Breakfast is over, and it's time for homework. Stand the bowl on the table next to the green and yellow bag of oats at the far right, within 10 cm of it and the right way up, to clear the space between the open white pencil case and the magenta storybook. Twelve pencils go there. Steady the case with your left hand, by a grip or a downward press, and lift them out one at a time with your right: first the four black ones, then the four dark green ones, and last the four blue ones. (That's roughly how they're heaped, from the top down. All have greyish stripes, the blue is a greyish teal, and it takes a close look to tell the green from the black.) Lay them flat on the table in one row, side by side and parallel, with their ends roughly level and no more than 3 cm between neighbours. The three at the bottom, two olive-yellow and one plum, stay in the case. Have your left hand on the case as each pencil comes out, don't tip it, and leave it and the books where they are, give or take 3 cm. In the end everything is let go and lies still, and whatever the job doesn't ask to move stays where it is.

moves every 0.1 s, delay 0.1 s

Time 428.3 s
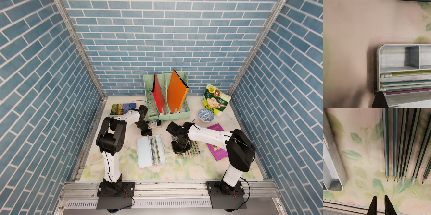C550 R525704329491599490598511517010 L483711364542590492521482404000

R497499502 L495506499500500504500
R498499501 L496506499500500504500
L496506499500500503500
L495506499500500504500
L495506499500500504500
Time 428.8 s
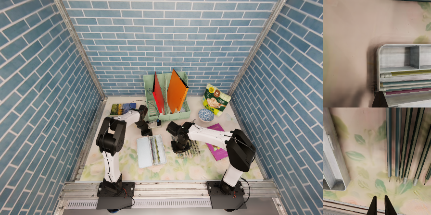C550 R524703329489599491598512517010 L483711364542590492521482404000

L496506499500500503500
L496506499500500503500
R496500501504501500500 L495506499500500504500
R491499503507501501500 L495506499500500504500
R484499504513502501500 L496506499500500504500
R480500506517503501500 L495506499500500504500
R477502509520504501490 L495506499500500503500
R477504512522505501490 L495506499500500504500
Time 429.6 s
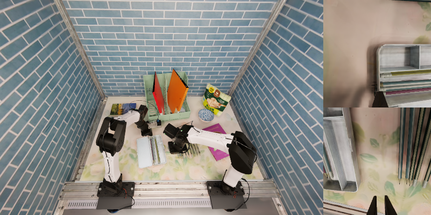C550 R517701329486599504597513519002 L483711364542590492521482404000

R474505515522506501500 L495506499500500504500
R470505517523507501500 L495506499500500504500
R465506519523507501500 L495506499500500504500
R462507521524507500500 L495506499500500503500
R460506523524507501500 L496506499500500503500
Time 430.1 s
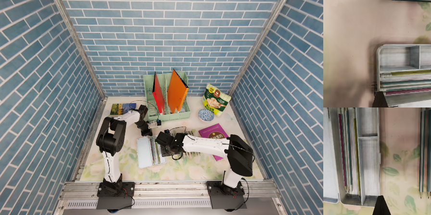C550 R502701331483593531597511519000 L483711364542590492521482404000

R462504523525507501500 L496506499500500504500
R475504520519506501500 L496506499500500504500
R479506518518506500500 L495506499500500504500
R482508517517506500500 L495506499500500504500
R480510516517505500500 L495506499500500504500
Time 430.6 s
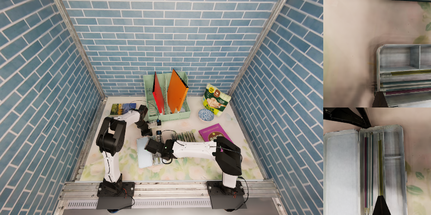C550 R493701335482585549598511517000 L483711364542590492521482404000

R485510511513504499500 L495506499500500504500
R488509511511504499500 L495506499500500504500
R490508511510504500500 L496506499500500503500
R490510510509503500500 L495506499500500504500
R491513508509502499500 L496506499500500504500
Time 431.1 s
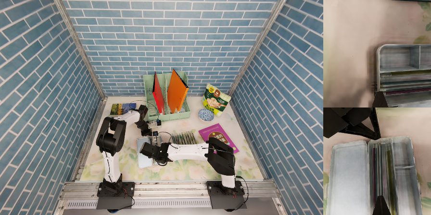C550 R487703337482579559598510516000 L483711364542590492521482404000

R493512507507502498500 L495506499500500504500
R494513507506502498500 L495506499500500503500
R495513506505502498500 L495506499500500504500
R496514506504502498500 L496506499500500504500
R497513505504502498500 L495506499500500504500
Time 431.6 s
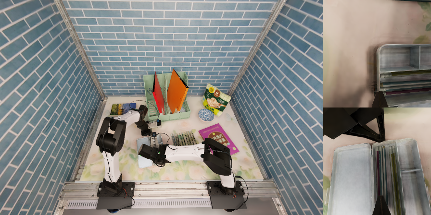C550 R485704338482577561598510516000 L483711364542590492521482404000

R498512504503501498500 L495506499500500503500
R499510504503501498500 L495506499500500504500
R499509504503501498500 L496506499500500504500
R500510504503501498500 L496506499500500504500
R500510503503501497500 L495506499500500503500
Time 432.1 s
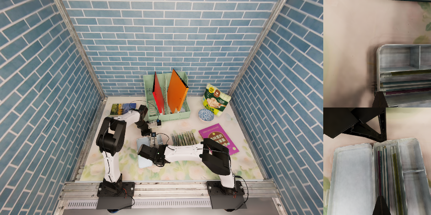C550 R485705339482577562598511516000 L483711364542590492521482404000

R501509503503501497500 L495506499500500503500
R501505502 L496506499500500504500
L496506499500500504500
R499498501 L495506499500500504500
L495506499500500503500
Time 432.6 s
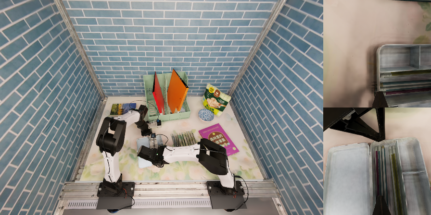C550 R485707339484575564599508515000 L483711364542590492521482404000

L495506499500500504500
L496506499500500504500
L495506499500500504500
L495506499500500503500
R501506499 L496506499500500504500
R501511499499500498500 L495506499500500504500
R502515499498500497500 L495506499500500504500
R503517499498500496500 L496506499500500504500
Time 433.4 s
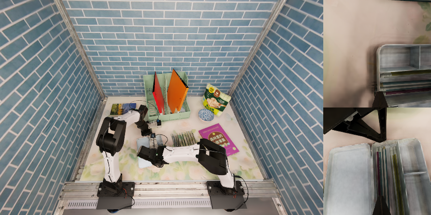C550 R485709339485576564599507515000 L483711364542590492521482404000

R502511499 L495506499500500504500
R502508499 L495506499500500504500
R502507499499500499500 L495506499500500504500
R502509499 L496506499500500503500
R503512499498500497500 L496506499500500504500
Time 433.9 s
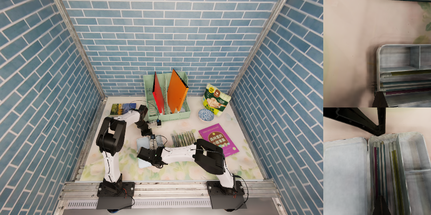C550 R485713339487576563599504515000 L483711364542590492521482404000

R504513499498500497500 L495506499500500504500
R504510499498500497500 L495506499500500504500
R503506499 L495506499500500503500
R503504499 L495506499500500503500
R503504499 L495506499500500504500
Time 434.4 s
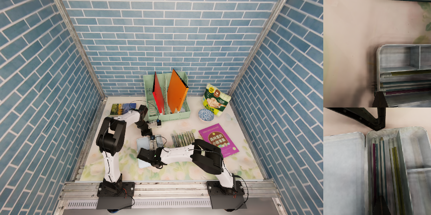C550 R485715339488577563599503515000 L483711364542590492521482404000

R503504499 L496506499500500504500
R503504499 L495506499500500504500
R503504499 L495506499500500504500
R503504499 L495506499500500504500
R503504498 L495506499500500504500
R503504498 L495506499500500504500
R502503498 L495506499500500504500
R502503498 L495506499500500504500
R502503498 L496506499500500504500
R502503498 L495506499500500504500
R501503499 L495506499500500504500
R501503498 L495506499500500504500
R501502498 L495506499500500504500
R501502498 L495506499500500504500
R501503499 L495506499500500504500
R501502499 L496506499500500503500
R501502499 L496506499500500503500
R501502499 L495506499500500504500
R501502499 L495506499500500504500
R501502499 L496506499500500504500
R501502499 L496506499500500504500
R503502499 L495506499500500504500
R504502499500500498500 L495506499500500503500
R504503499 L495506499500500503500
R504503499 L495506499500500504500
R504503499 L496506499500500504500
R504503499 L495506499500500504500
R504504499 L495506499500500504500
R504504499 L495506499500500504500
R504504499 L496506499500500503500
R504504499 L495506499500500504500
R504504499 L495506499500500504500
R503503499 L495506499500500504500
R503503499 L495506499500500504500
R503503499 L496506499500500504500
R503503499 L495506499500500504500
R503503499 L495506499500500504500
R503503499 L495506499500500504500
R504504499499500498514 L496506499500500504500
R504504499499500498508 L495506499500500504500
R504503499499500498509 L495506499500500504500
R499503498 L495506499500500503500
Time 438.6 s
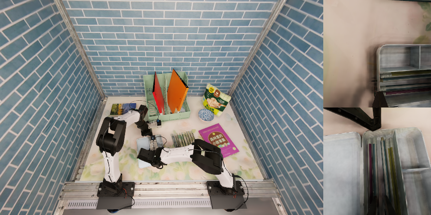C550 R487715339490576564599500514009 L483711364542590492521482404000

R499503498 L495506499500500504500
R499503498 L496506499500500504500
R498503497 L495506499500500504500
R498503497 L495506499500500504500
R498503497 L495506499500500504500
R499503498 L496506499500500503500
R499503498 L495506499500500503500
R499503498 L495506499500500504500
R498503498 L496506499500500504500
R498503498 L496506499500500504500
R498503498 L495506499500500504500
R498503497 L495506499500500504500
R498503497 L495506499500500504500
R498503498 L495506499500500504500
R499503498 L495506499500500504500
R499503498 L496506499500500503500
R498503498 L495506499500500503500
R497503498 L495506499500500504500
R496503498499499502500 L495506499500500504500
R495503498 L495506499500500504500
R495503498 L495506499500500504500
R495503499 L495506499500500504500
R495503499 L495506499500500504500
R495503499 L495506499500500504500
R495503499 L495506499500500504500
R495503499 L495506499500500503500
R495503499 L496506499500500504500
R495503499 L495506499500500504500
R495503499 L495506499500500504500
R495503499 L495506499500500504500
R495503499 L495506499500500504500
R495503499 L495506499500500504500
R495503499 L496506499500500503500
R495503499 L496506499500500503500
R495503499 L495506499500500504500
R495503499 L495506499500500504500
R495503499 L495506499500500504500
R495503499 L495506499500500504500
R495503500 L495506499500500504500
R495503500 L495506499500500504500
R495503499 L495506499500500504500
R495503499 L495506499500500504500
R495503499 L496506499500500504500
R495503499 L495506499500500504500
R495503499 L495506499500500503500
R495503499 L495506499500500504500
R495503499 L496506499500500504500
R495503499 L495506499500500504500
R495503499 L495506499500500504500
R495503499 L495506498500500504500
R495503499 L495506499500500504500
R495503499 L495506499500500504500
R495503499499499502495 L495506499500500504500
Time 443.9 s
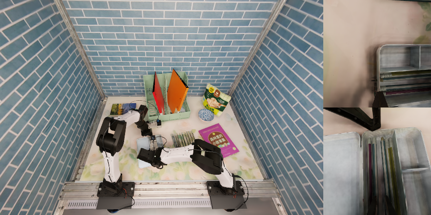C550 R487715339491576564599500514010 L483711364542590492521482404000

R495503499499499502495 L495506499500500504500
R496503499 L495506499500500503500
R499503500 L495506499500500504500
R499503500 L495506499500500504500
R499503499 L495506499500500504500
R498503499 L495506499500500504500
R498503499 L495506499500500504500
R499503500 L495506499500500504500
R499503499 L495506498500500504500
R499503499 L495506499500500504500
R499503499 L495506499500500504500
R499503500 L495506499500500504500
R499503500 L496506498500500504500
R499503499 L495506499500500504500
R498503499 L495506499500500504500
R499503499 L495506498500500504500
R499503499 L495506499500500504500
R499503499 L495506499500500504500
R500499499499499500496 L495506499500500504500
R502495499 L495506499500500504500
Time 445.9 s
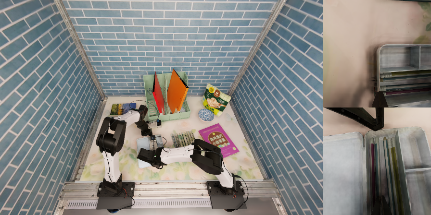C550 R486715339489576564599502515000 L483711364542590492521482404000

R506494497498499498500 L495506499500500504500
R508492496498499497500 L495506498500500504500
R509492496498499497500 L495506499500500504500
R512492495498500495500 L495506499500500504500
R514493495497500494500 L495506499500500503500
R516493495497500493500 L495506499500500504500
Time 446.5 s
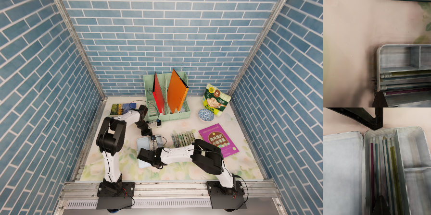C550 R487715339490577563599501515000 L483711364542590492521482404000

R515495495497500493500 L495506498500500504500
R514496495498499493500 L495506498500500504500
R512496496498500494500 L495506499500500504500
R511496497498500495500 L495506499500500504500
R511496497498500495500 L495506499500500504500
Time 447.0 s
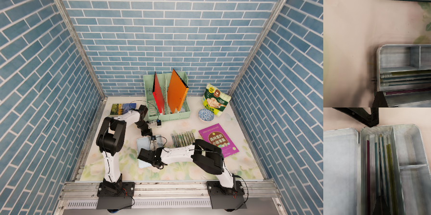C550 R488715338492578562599499515000 L483711364542590492521482404000

R511496497498500495500 L495506499500500504500
R511496497498500495500 L495506498500500504500
R511496497498500495500 L495506499500500504500
R510496497498500495500 L495506499500500504500
R510496497498500495500 L495506499500500504500
R510496497498500495500 L495506499500500504500
R510496497499500495500 L495506498500500504500
R510496497499500496500 L495506499500500504500
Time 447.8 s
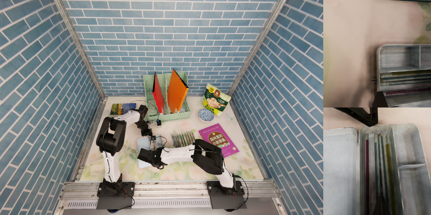C550 R488715338492578562599498515000 L483711364542590492521482404000

R510496497499500496500 L495506498500500504500
R510496498499500496500 L495506499500500504500
R507497498499500497500 L495506498500500504500
R503498499500500499500 L495506499500500504500
R500498500500500500500 L495506499500500504500
R498499501500500501500 L495506499500500504500
R498499501500500501514 L495506499500500504500
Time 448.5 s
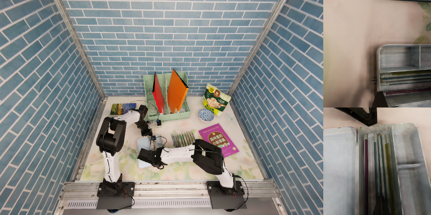C550 R489715338493578562599498515000 L483711364542590492521482404000

R498499501500500501508 L495506499500500504500
R498499500500499501506 L495506499500500504500
L495506498500500504500
L495506498500500504500
R498499501 L495506498500500504500
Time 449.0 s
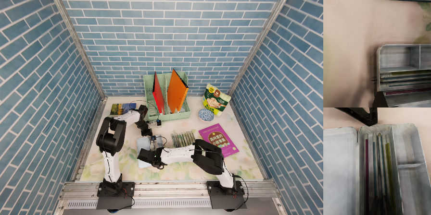C550 R489715338492578562599498515007 L483711364542590492521482404000

R498499501 L495506499500500504500
L495506499500500504500
R498499501 L495506499500500504500
R498499501 L495506498500500504500
R498499501 L495506498500500504500
R498499501 L495506499500500504500
R498499501 L495506499500500504500
R498499501 L495506498500500504500
R498499501 L495506499500500504500
R498499501 L495506499500500504500
R498499501 L495506498500500504500
R498499501 L495506498500500504500
R498499501 L495506498500500504500
R498499501 L495506499500500504500
L495506498500500504500
R498499501 L495506498500500504500
R498499501 L495506499500500504500
R498499501 L495506498500500504500
R498499501 L495506498500500504500
R498499501 L495506499500500504500
R498499501 L495506499500500504500
R498499501 L495506498500500504500
R498499501 L495506498500500504500
R498499501 L495506498500500504500
R498499501 L495506499500500504500
R498499501 L495506499500500504500
L495506499500500504500
R498499501 L495506499500500504500
R498499501 L495506498500500504500
R498499501 L495506498500500504500
R498499501 L495506499500500504500
R498499501 L495506499500500504500
R498500501500500501493 L495506498500500504500
R498501501500500501493 L495506498500500504500
R498501501 L495506498500500504500
R497501501 L495506498500500504500
R497501501 L495506499500500504500
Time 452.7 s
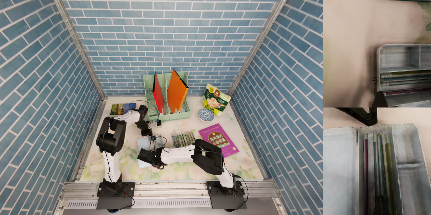C550 R489715338493578562599498515000 L483711364542590492521482404000

R497501501 L495506498500500504500
R497501501 L495506498500500504500
R497501501 L495506499500500504500
R497501501 L495506499500500504500
R497501501 L495506498500500504500
R497501501 L495506498500500504500
R497501501 L495506499500500504500
R497501501 L495506498500500504500
R497501501 L495506499500500504500
R497501501 L495506499500500504500
R498501501500500501514 L495506499500500504500
R497501501500500501510 L495506498500500504500
R497501501500500502507 L495506498500500504500
R495501500 L495506499500500504500
R496501500 L495506499500500504500
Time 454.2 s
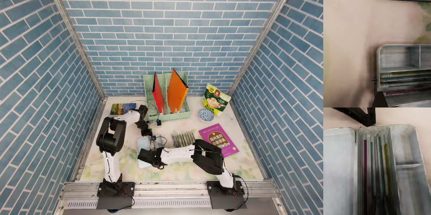C550 R489715338493578563599497515010 L483711364542590492521482404000

R496501500 L495506499500500504500
R496501500 L495506498500500504500
R496501500 L495506498500500504500
R496501500 L495506499500500504500
R496501500 L495506498500500504500
R496501500 L495506499500500504500
R496501500 L495506499500500504500
R496501500 L495506498500500504500
R496501500 L495506498500500504500
R496501500 L495506499500500504500
R496501500 L495506499500500504500
R496501500 L495506498500500504500
R496501500 L495506498500500504500
R496501500 L495506498500500504500
R498497499499499501500 L495506498500500504500
R501493499 L495506498500500504500
R501491499 L495506498500500504500
R500489499 L495506499500500504500
R501489499 L495506499500500504500
R500489499 L495506498500500504500
R500489499 L495506498500500504500
R501489499 L495506499500500504500
R500489499 L495506498500500504500
R500489499 L495506498500500504500
R500490499 L495506499500500504500
R500490500 L495506498500500504500
R499490501 L495506499500500504500
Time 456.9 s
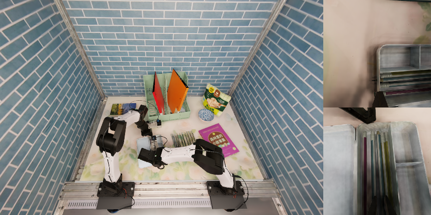C550 R490715337493580559599497516010 L483711364542590492521482404000

R498491503503501502500 L495506499500500504500
R496491504503501503500 L495506498500500504500
R493491505504501505500 L495506499500500504500
R492490505504501505500 L495506499500500504500
R493491505504501505500 L495506498500500504500
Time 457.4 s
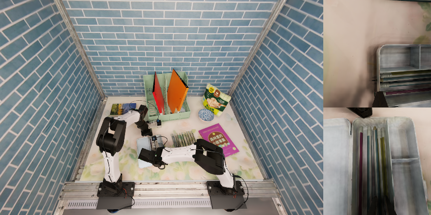C550 R491715336495581559598495516010 L483711364542590492521482404000

R494491505504501504500 L495506498500500504500
R494491505503501504500 L495506499500500504500
R494492505503501503500 L495506499500500504500
R495494504503501503500 L495506499500500504500
R496496503 L495506498500500504500
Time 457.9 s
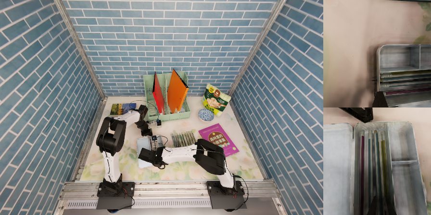C550 R491713337494580560599496516010 L483711364542590492521482404000

R497497502 L495506498500500504500
R498498501 L495506499500500504500
L495506498500500504500
L495506498500500504500
L495506498500500504500
R496499500500500502500 L495506499500500504500
R494499501500500503500 L495506499500500504500
R493499502500500503500 L495506499500500504500
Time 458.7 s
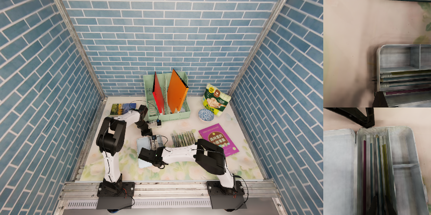C550 R489713338492578562599498516010 L483711364542590492521482404000

R492499502500500504500 L495506498500500504500
R490500502501500505500 L495506498500500504500
R490501502501500504500 L495506498500500504500
R492502501500500503500 L495506498500500504500
R496503501 L495506498500500504500
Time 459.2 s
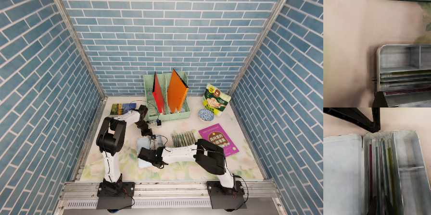C550 R487712338489577563599502516010 L483711364542590492521482404000

R497503500 L495506498500500504500
R497503500 L495506498500500504500
R497504499 L495506498500500504500
R497503500 L495506498500500504500
R498504500 L495506498500500504500
R500505499 L495506498500500504500
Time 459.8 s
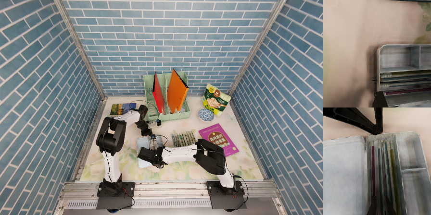C550 R486711339488577563599503515010 L483711364542590492521482404000

R500506499 L495506498500500504500
R501506498 L495506498500500504500
R501506499 L495506498500500504500
R501505499 L495506498500500504500
R501504499 L495506498500500504500
R500502499 L495506498500500504500
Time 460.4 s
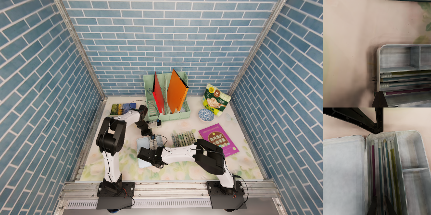C550 R486712339488577563599503515010 L483711364542590492521482404000

L495506498500500504500
L495506498500500504500
L495506498500500504500
L495506498500500504500
R501502500 L495506498500500504500
R503504499500500498500 L495506498500500504500
R503506499 L495506498500500504500
R503507499 L495506498500500504500
R503505500 L495506498500500504500
R503502500 L495506498500500504500
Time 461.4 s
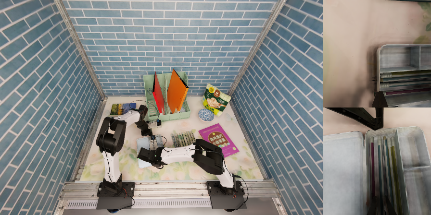C550 R486714338489578562599502515010 L483711364542590492521482404000

R502501500 L495506498500500504500
R502501500 L495506498500500504500
R503501500 L495506498500500504500
R503501500 L495506498500500504500
R503501500 L495506498500500504500
R503501500 L495506498500500504500
R502501500 L495506498500500504500
L495506498500500504500
L495506498500500504500
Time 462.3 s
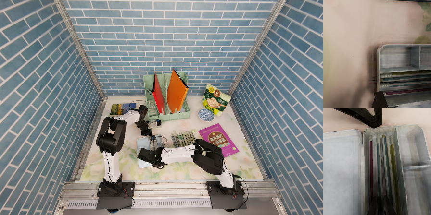C550 R487714338489578562599502515010 L483711364542590492521482404000

L495506498500500504500
L495506498500500504500
R500501501 L495506498500500504500
R499502501 L495506499500500504500
R500503501 L495506498500500504500
R500505500500500499500 L495506498500500504500
R501505500 L495506498500500504500
R501505500 L495506498500500504500
R500504500 L495506498500500504500
R500504500 L495506498500500504500
R500504500 L495506498500500504500
R500504500 L495506498500500504500
R500504500 L495506498500500504500
R499503499 L495506498500500504500
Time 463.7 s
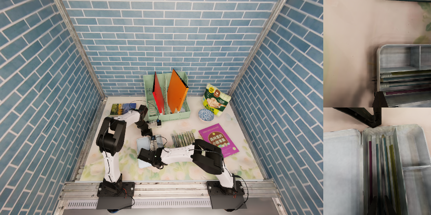C550 R487715339490577563599501515009 L483711364542590492521482404000

R499502499 L495506498500500504500
R499502499 L495506498500500504500
R499502499 L495506498500500504500
R499502499 L495506498500500504500
R499502499 L495506498500500504500
R499502500 L495506499500500504500
R499502499 L495506498500500504500
R499502499 L495506498500500504500
R499502499 L495506498500500504500
R500502499499500500491 L495506498500500504500
R500503499499500500491 L495506498500500504500
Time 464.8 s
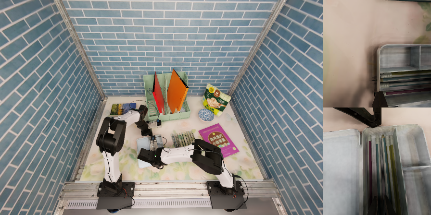C550 R487715339490577563599500515005 L483711364542590492521482404000

R500502499499500500495 L495506498500500504500
R500502499499500500495 L495506498500500504500
R500502499499500500495 L495506498500500504500
R501502499 L495506498500500504500
R501502498 L495506498500500504500
R501502498 L495506498500500504500
L495506498500500504500
L495506498500500504500
L495506498500500504500
L495506498500500504500
L495506498500500504500
L495506498500500504500
L495506498500500504500
L495506498500500504500
L495506498500500504500
R501500498 L495506498500500504500
R502500496 L495506498500500504500
R502499495 L495506498500500504500
R503498494 L495506498500500504500
R503499494 L495506498500500504500
R503499494 L495506498500500504500
R503499494 L495506498500500504500
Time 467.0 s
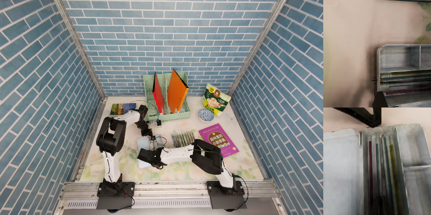C550 R487715339490577563599501514005 L483711364542590492521482404000

R503499494 L495506498500500504500
R503499494 L495506498500500504500
R503499494 L495506498500500504500
R502499495 L495506498500500504500
R501498495 L495506498500500504500
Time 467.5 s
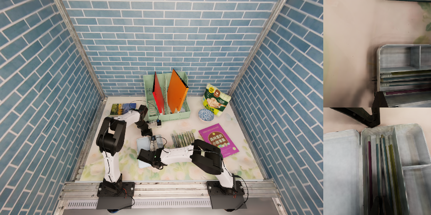C550 R487715338490576564599501513005 L483711364542590492521482404000

R501498496 L495506498500500504500
R501498497 L495506498500500504500
R501499498 L495506498500500504500
L495506498500500504500
L495506498500500504500
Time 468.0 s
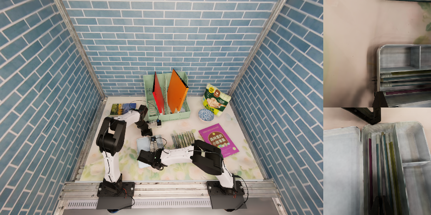C550 R487715337490577563599501514005 L483711364542590492521482404000

L495506498500500504500
L495506498500500504500
L495506498500500504500
R501499502 L495506498500500504500
R500499502 L495506498500500504500
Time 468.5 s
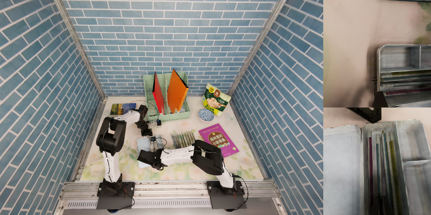C550 R487715337490578562599501515005 L483711364542590492521482404000

R500499502 L495506498500500504500
R500499502 L495506498500500504500
R501496501 L495506498500500504500
R501494501 L495506498500500504500
R502492501 L495506498500500504500
R503490503 L495506498500500504500
R502490504 L495506498500500504500
R501490505 L495506498500500504500
R499490506503501501496 L495506498500500504500
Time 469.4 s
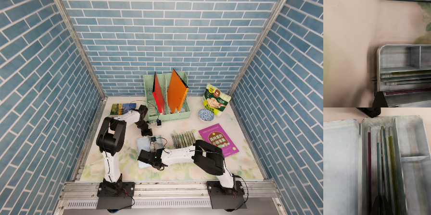C550 R488715335490580559599500516004 L483711364542590492521482404000

R499490506504501501496 L495506498500500504500
R499490507504501502496 L495506498500500504500
R499490507504502502496 L495506498500500504500
R498490507504502502496 L495506498500500504500
R498491506504501502496 L495506498500500504500
R498491506504501502496 L495506498500500504500
R498491506504501502496 L495506498500500504500
R498493505504501501496 L495506498500500504500
R498495504503501501496 L495506498500500504500
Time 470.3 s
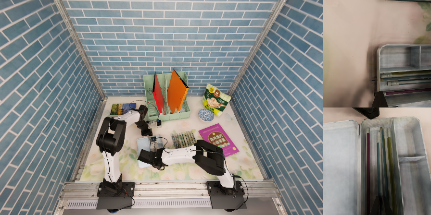C550 R489714336491579560599499516004 L483711364542590492521482404000

R497497503 L495506498500500504500
R497498502 L495506498500500504500
R496498501 L495506498500500504500
R496499501 L495506498500500504500
R496499501 L495506498500500504500
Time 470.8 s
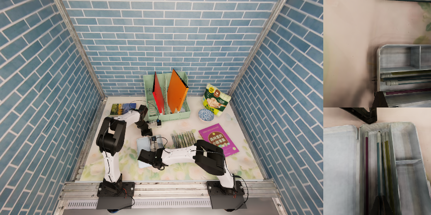C550 R489713336491578562599499515004 L483711364542590492521482404000

R496499501 L495506498500500504500
R496499500 L495506498500500504500
R496499500 L495506498500500504500
R497499500 L495506498500500504500
L495506498500500504500
L495506498500500504500
L495506498500500504500
L495506498500500504500
L495506498500500504500
L495506498500500504500
L495506498500500504500
L495506498500500504500
L495506498500500504500
L495506498500500504500
R501501502 L495506498500500504500
R502501504 L495506498500500504500
R504500504 L495506498500500504500
R507499504 L495506498500500504500
R508498504 L495506498500500504500
